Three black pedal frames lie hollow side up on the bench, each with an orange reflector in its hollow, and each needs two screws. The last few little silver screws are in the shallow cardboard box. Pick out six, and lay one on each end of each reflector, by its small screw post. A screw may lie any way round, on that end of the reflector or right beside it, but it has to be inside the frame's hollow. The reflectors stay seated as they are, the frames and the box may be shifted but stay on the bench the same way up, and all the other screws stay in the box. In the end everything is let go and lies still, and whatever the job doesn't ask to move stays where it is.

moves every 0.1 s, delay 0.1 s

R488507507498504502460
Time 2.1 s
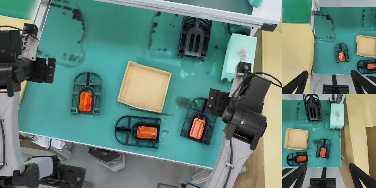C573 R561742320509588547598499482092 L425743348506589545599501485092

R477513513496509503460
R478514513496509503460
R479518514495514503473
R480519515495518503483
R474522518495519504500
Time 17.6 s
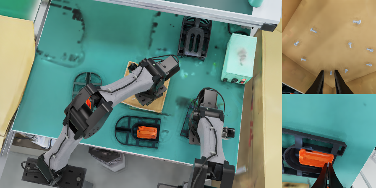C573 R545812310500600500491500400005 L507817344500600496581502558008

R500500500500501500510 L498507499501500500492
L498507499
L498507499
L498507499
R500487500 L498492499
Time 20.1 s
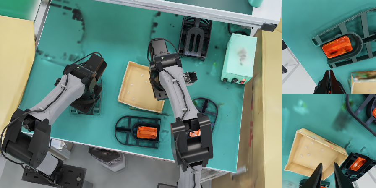C573 R513799346500600501527501404026 L452805332499600491544508590003

R492518510499494500500 L495509506507500497498
R493520509499494500500 L496511506506501497498
R492522510500494500500 L496509507506500497498
R492522510500494501500 L497507508506500497498
R493521510501495501500 L498507507506501498498
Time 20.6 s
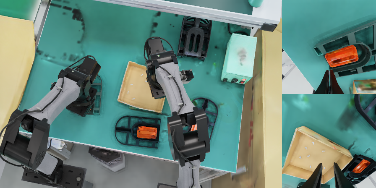C573 R512802346501600500529500404026 L450810332500600493542506591003

R493521509500495501500 L498507506505501498498
R494521508500495500500 L498507506505501498498
R493521508500495500500 L497508505504500499498
R493520507500495501500 L497507505503500499498
R494518506500495501500 L498504505503501499498
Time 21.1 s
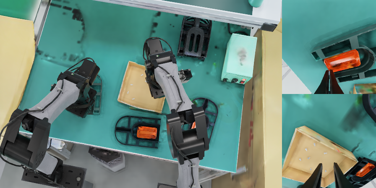C573 R512805347501600500531500405026 L450812332501600495541504591003

R495516506500496500500 L497503504503501499498
R495514506500496500500 L497502503
R495514505500496500500 L497502502
R495514505500496500500 L498501503
R495514505500496500500 L498500502
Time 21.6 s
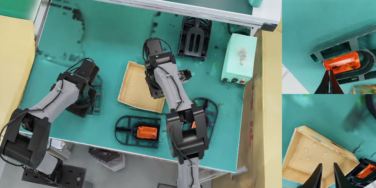C573 R511806348500600500531500405026 L449813333502600496541503591003

R496512504500497500500 L499499502
R498507503 L500498502
R499502502 L500498501
L500498501
L500498501
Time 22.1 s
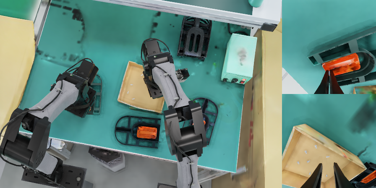C573 R510809349500600501534500406026 L449814333502600496542503591003

L500497501
L500497501
L500498501
hold
hold
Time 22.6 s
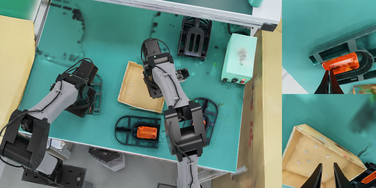C573 R510809349500600501534500406026 L449813333502600497542501591003

hold
R501506499
R501513499
R501518500
R500520502
R500520504
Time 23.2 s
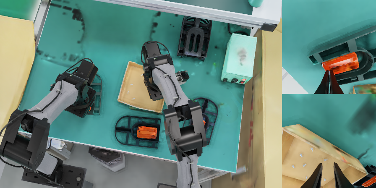C573 R511813347501600499534499406026 L449813333502600497542501591003

R500519504
R499517505
R500519505
R500521504
R500523504
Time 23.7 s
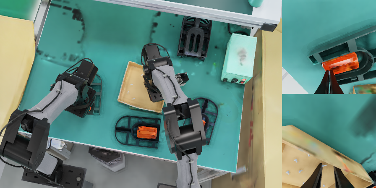C573 R511815347501600499534499406026 L449813333502600497542501591003

R500514504
R500505504
R500506504500500501474 L500500500500499500514
R500506504500500501474 L500500500500500500513
R499506505501500501491 L500500500500500500510
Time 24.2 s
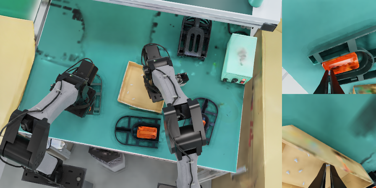C573 R511815347501600499534499406008 L449813333502600497542501591015

R499506506501500501493
R499506506501500501493
R499506506501500501493
R499491506 L500483500
R499476506 L500467500
R506458502501503501493 L517455508500503500500
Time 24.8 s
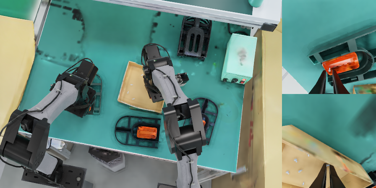C573 R511815348501600500534499406008 L449811334502600498542501591015

R513442494500505501493 L533452515500506501500
R524447482499507500493 L540467514497507502511
R532451476500509501493 L541486508494507503511
R537460473501510501493 L535501504491505505506
R529474473499508500493 L524503500492503504500
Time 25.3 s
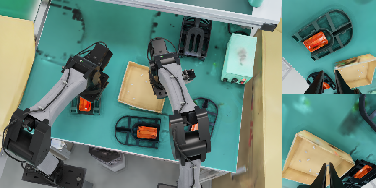C573 R518802345500600501528501404008 L464797344504600502550496586025

R527482473498507500493 L527502505495503503500
R528485473499507500493 L530502507495503503500
R534484470500508500493 L539503511496505503500
R528482478502507501493 L531506507496504503500
R528484481503506501493 L529508505496504503500
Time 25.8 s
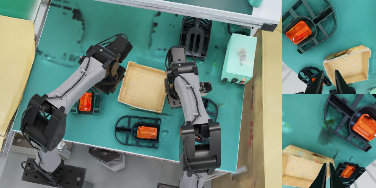C573 R530800336501600498518497402008 L477795350504600501556497583025

R528489480503506501493 L530508506495504504500
R532492475502507500493 L538509512496505504500
R526490484504506500493 L530510507496504503500
R524493487505505500493 L527514504495504504500
R526498486505505500493 L527516505495504505500
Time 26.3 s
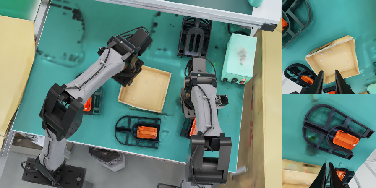C573 R540801328500600496509496401008 L489796356504600501561497579025

R528501483505506500493 L534518508496505504500
R525498488505505500493 L529519504495505504500
R516501496506503500493 L518524498495504505500
R509505501506501499493 L510526496495503505500
R505508501505501499493 L506528494495503504500
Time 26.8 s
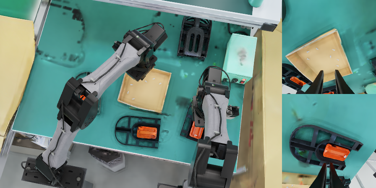C573 R548806322500600496503496400008 L499800361504600500564498577025

R505506502505502499493 L507527495496503504500
R506504504505502499493 L509524496497503503500
R506504504504502500493 L510523497498503502500
R506504503504502500493 L511522499499503501500
R505504502503502500493 L511521500499504501500
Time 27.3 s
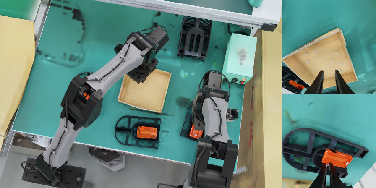C573 R549810322500600498502498400008 L500805360502600497564501576025

R504506500 L511523500499504501500
R503505501 L511523499499504501500
R503503501 L511520499499504501500
R503500501 L510516499499504501500
R503498501 L508515498499503501500
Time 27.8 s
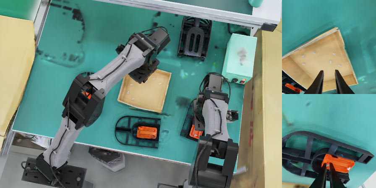C573 R549812322500600499502499400008 L501807361502600497565501576025

R502498500 L508514498499503501500
R502498500 L508513498499503501500
R502498499 L508513498499503501500
R502498499 L507512499500503501500
R501498500 L505507500
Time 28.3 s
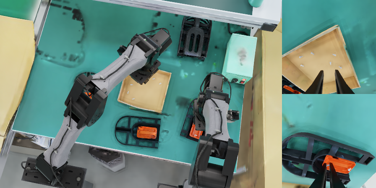C573 R550812322500600499501499400008 L502810360500600496566503575025

R500497500 L502502501
R499497501
R499497501
R499497501
R499497501
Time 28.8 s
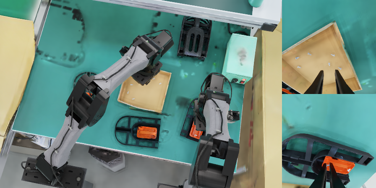C573 R550812322500600500501500400008 L503811361500600497567502574025

R499498501
R499498500
R499498501
R499498501
R499498500
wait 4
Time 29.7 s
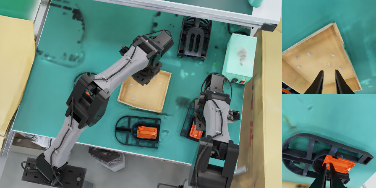C573 R550812322501600500501500400008 L503811361500600497567502574025

hold
L500507498
L500514497
L500520496
L500522497
L502520499
L503520499
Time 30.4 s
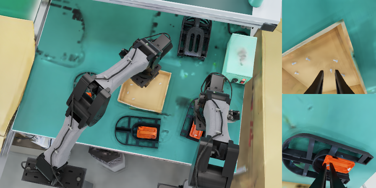C573 R550812322500600500501500400008 L502816360500600497567502574025

L503519499
L502521498
L501523497
L501525497
L501516497
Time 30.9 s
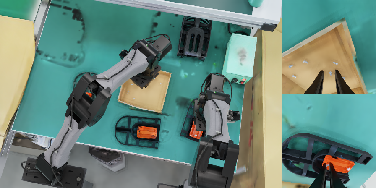C573 R550812322500600500501500400008 L502817360501600497567502574025

L501507497
R500500501500500500514 L501508497498500501475
R500500501500500500511 L502508498499500500475
R500500500500500500508 L500508496498500501490
L499508495
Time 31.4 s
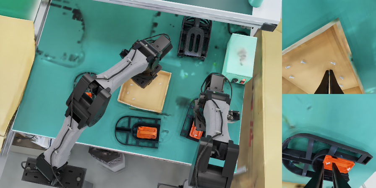C573 R550812322500600500501500400018 L503817361502600499567500574003

L499508495
L499508495
R500484501 L499493495
R500468501 L499479495
R485457511501498500500 L492461494498497501498
R469454519501496500500 L486445493498495501498
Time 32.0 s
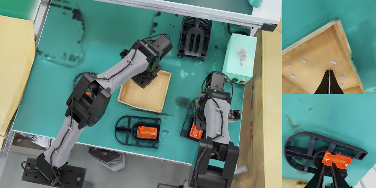C573 R550805323501600501501501400018 L503815361501600498567501574003

R457469519499495500508 L473448490498492501498
R456483516497497500508 L463451489500490500498
R461495514495500500505 L456453488501488498498
R475502509494502500500 L463461492501489498498
R474503513496501500500 L465468495502489497498
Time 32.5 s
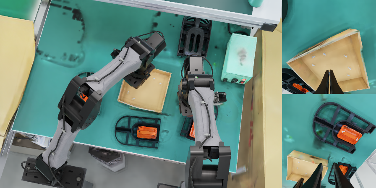C573 R533795332500600503511503401025 L493806356498600495562505578003

R471502515497501500500 L465475493502490497498
R463502521497499500500 L459477491502488497498
R471504516 L471474499505490496498
R472506515497500499500 L474474501506490495498
R471507515497500499500 L472478500506490495498
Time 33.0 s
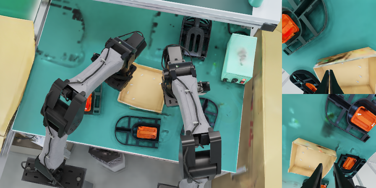C573 R522794338499600502514502401026 L480804352497600492555508583003

R463507521497499499500 L463481496505488496498
R471507515 L471480500506489495498
R472509514497500499500 L472481500507490495498
R471510514497500499500 L471484499507490495498
R464511520497499499500 L464487496506489496498
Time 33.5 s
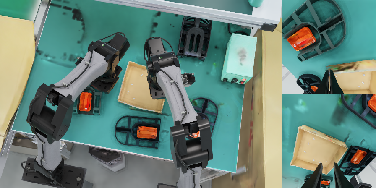C573 R510793345499600502518503402026 L467804349498600492547508588003

R471512515497499499500 L472485500506491496498
R473515513497499498500 L474489501506492496498
R472517513497499498500 L473493500506492496498
R468518517497499498500 L468497497506491496498
R472518513497499498500 L474494500506493496498
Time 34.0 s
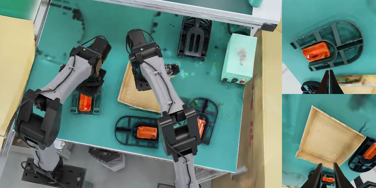C573 R496796353499600503523503403026 L454807346498600491535509593003

R482523507496500498500 L486496504507496496498
R490525503496501498500 L495500506507498496498
R493527503497501498500 L497503505507498497498
R492527504 L497502505506498497498
R491524505 L497499507506498497498
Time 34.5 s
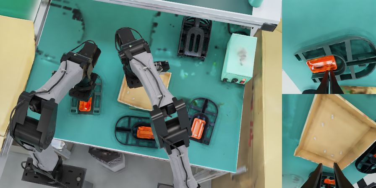C573 R492801354500600500525500403026 L450811344499600492533508594003

R490524506 L497498507506497497498
R491524507500500499500 L497499506505497497498
R491525507 L497500505504497497498
R492525507 L497500505504497498498
R492522507 L497500504504498498498
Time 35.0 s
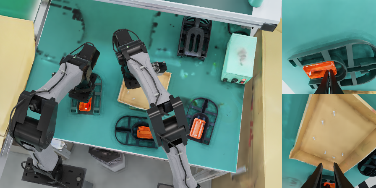C573 R490804355500600499525499403026 L450814345500600494532505595003

R493518507 L497498504503498498498
R494516506 L497496504503498498498
R495515506 L498494504503498498498
R495515505 L498494504503498498498
R495515505 L498494504503498498498
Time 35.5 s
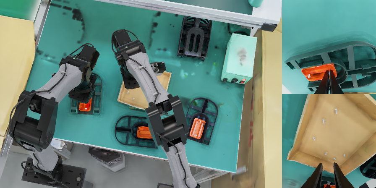C573 R490805355500600500526500403026 L449815345500600495532505595003

R496515505 L498495504503498498498
R496513504 L498495504502498498498
R498507504 L498494503503498499498
R499501503 L498494503
R500499502 L499495502
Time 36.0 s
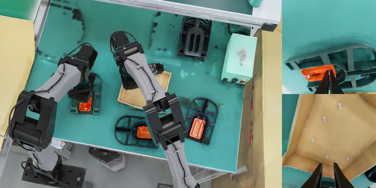C573 R489809356500600499525499403026 L449815346502600496530503595003

R501498502 L500495501
R501499501 L500497500
R501498501
hold
hold
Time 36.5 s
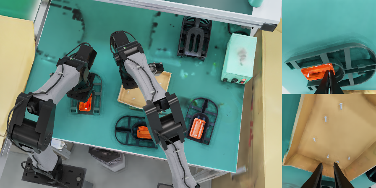C573 R488809357500600500525500403026 L449814346502600498530502595003

R502500499
R502500499
R502500499
R502500499
R502500499
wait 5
R501507498
R501514497
R501521496
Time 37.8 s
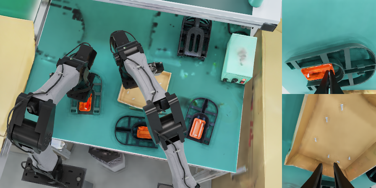C573 R489810357501600500525500403026 L449814346502600498529501596003

R500525497
R499524501
R498523503
R498523503
R499523501
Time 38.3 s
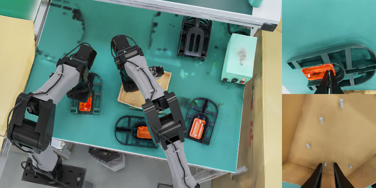C573 R489815356501600499525499403026 L448814346502600497529502596003

R499522501
R499524501
R499515500
R499506500
R499507500500499501474 L500500501500500500514
R499507501501499501474 L500500501500500500513
R499507501501499501491 L500500501500500500510
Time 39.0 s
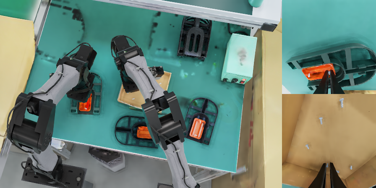C573 R489815356501600499525499403003 L448814346502600497529502596015

R499507501
R499507501
R499507501
R499492501 L501496501
R499477501 L501492501
R499477501 L500492501
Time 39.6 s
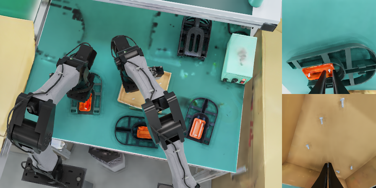C573 R489815356501600499525499403003 L449813346502600497529502596015

R502464495500497501498 L500490500
R505457487500495500498 L500488499
R507451483500494500498 L500486500
R511450475502491501498 L500485500500500500540
R515455466502489502498 L499486499499500500540
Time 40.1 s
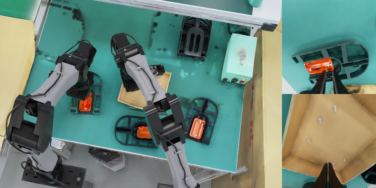C573 R490806353501600499528499404003 L449808347502600498529502596034

R519466457501488501498 L499487498499501500540
R519476456501487501498 L499487497499501500538
R518483459502487501498 L500486497499501500528
R516486463503487502498 L500486498500501500510
R515489466505487503498 L500486498
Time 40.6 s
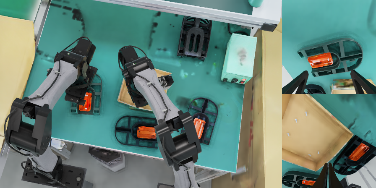C573 R499800334503600495541494409003 L449803347502600497529502596091

R515491466505487503498 L499486498
R515493466505487503498 L499486498
R514498468505487503498 L500486499
R513503469505487503498 L500486498
R512505472505487503498 L499487498
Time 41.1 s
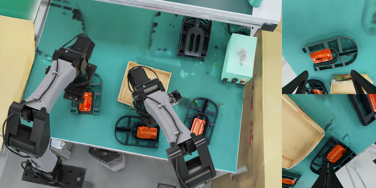C573 R506801317502600495553495416003 L449798347502600498529502596091

R508503482505490503498 L499490498
R503506493506492503498 L499491498
R500510500506494503498 L500493498
R499513501505495503498 L500493499
R499511502505496503498 L500493500
